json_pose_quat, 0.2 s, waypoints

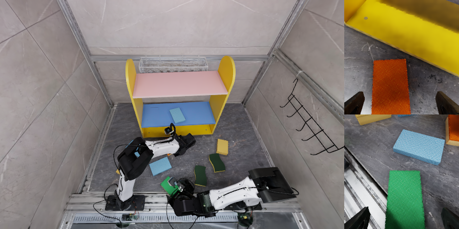R 54 46 62, 53 53 -67, 71 -70 1, 91. L 326 68 69, 61 29 -74, 47 -88 5, 92. Camera -120 61 888, 64 0 -77, 0 -100 0
{"right": {"position": [0.054, 0.046, 0.062], "rotation": [0.152, -0.841, -0.354, -0.380], "gripper": 0.091}, "left": {"position": [0.326, 0.068, 0.069], "rotation": [0.065, -0.901, -0.237, -0.358], "gripper": 0.092}}

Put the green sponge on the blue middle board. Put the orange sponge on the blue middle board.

{"right": {"position": [0.054, 0.042, 0.060], "rotation": [0.150, -0.839, -0.355, -0.384], "gripper": 0.092}, "left": {"position": [0.311, 0.077, 0.064], "rotation": [0.104, -0.899, -0.260, -0.336]}}
